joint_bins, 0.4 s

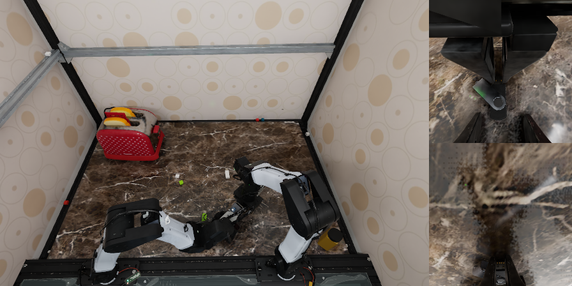R joints 23 96 52 -50 -7 68, 223 -187 18, -10 9 -99, -71 -71 1, 11. L joints -77 119 52 30 -26 -17, 177 -147 13, 58 -61 -54, -73 -69 -1, 46. Camera -147 -57 867, 65 -1 -76, -2 -100 0

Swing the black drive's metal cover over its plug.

125 129 129 127 128 126 61 130 128 130 127 129 129 40
